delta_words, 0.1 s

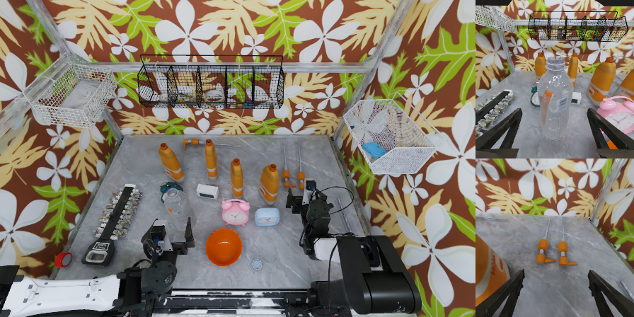R 253 705 408, 6 28 96, 100 -5 -5, 94. L -200 621 248, -4 6 100, 100 -1 4, 93. Camera 800, 0 78 63, 100 0 0

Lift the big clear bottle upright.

L right 2 down 29 away 18 cw 1 tipright 1
